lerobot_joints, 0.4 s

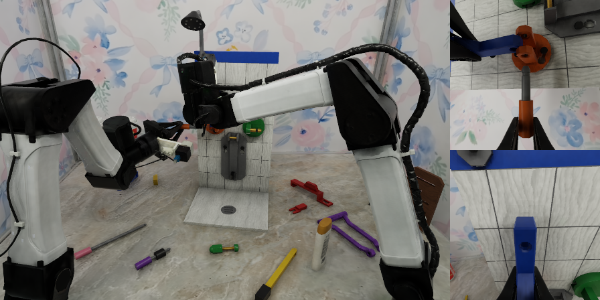R joints 53 113 93 10 63 10, 429 31 308, 98 -17 -9, -17 -99 -2, 14. L joints -12 104 40 77 30 93, 435 129 227, 73 -66 19, 24 -1 -97, 14. Camera -317 18 484, 92 -2 -40, -2 -100 1
{"right_j1.pos": 53.5, "right_j2.pos": 113.2, "right_j3.pos": 93.5, "right_j4.pos": 10.3, "right_j5.pos": 62.9, "right_j6.pos": 9.7, "right_grip.pos": 15, "left_j1.pos": -11.8, "left_j2.pos": 104.4, "left_j3.pos": 40.3, "left_j4.pos": 76.8, "left_j5.pos": 29.9, "left_j6.pos": 93.3, "left_grip.pos": 15}

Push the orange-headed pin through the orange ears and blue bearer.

{"right_j1.pos": 53.6, "right_j2.pos": 113.7, "right_j3.pos": 91.9, "right_j4.pos": 11.3, "right_j5.pos": 62.7, "right_j6.pos": 9.7, "right_grip.pos": 0, "left_j1.pos": -11.8, "left_j2.pos": 104.4, "left_j3.pos": 40.3, "left_j4.pos": 76.8, "left_j5.pos": 29.9, "left_j6.pos": 93.3, "left_grip.pos": 0}
